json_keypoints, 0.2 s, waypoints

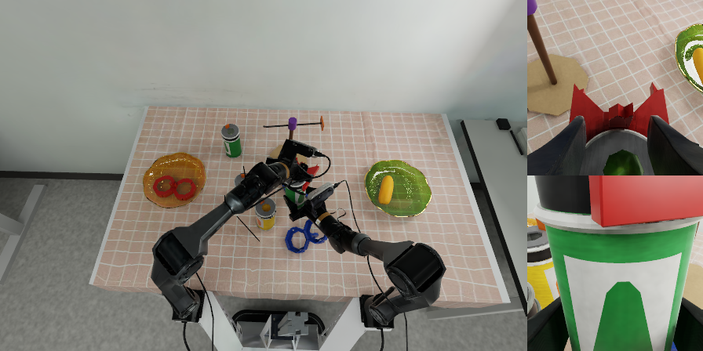R 335 -40 154, 77 57 -28, 59 -81 0, 67. L 371 -39 270, 56 -44 -70, -49 -86 15, 42. Camera -91 41 1034, 49 3 -87, 3 -100 -1
{"right": {"points": [242.4, -108.0, 187.8, 309.4, -4.8, 154.1, 360.7, -74.6, 153.7]}, "left": {"points": [303.6, 13.6, 353.9, 355.9, -66.1, 274.7, 386.5, -12.9, 265.7]}}

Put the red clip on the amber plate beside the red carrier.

{"right": {"points": [241.8, -106.8, 188.3, 321.8, -21.2, 153.9, 348.5, -58.3, 153.8]}, "left": {"points": [317.5, 2.6, 337.3, 370.1, -78.0, 258.9, 401.1, -24.0, 249.5]}}
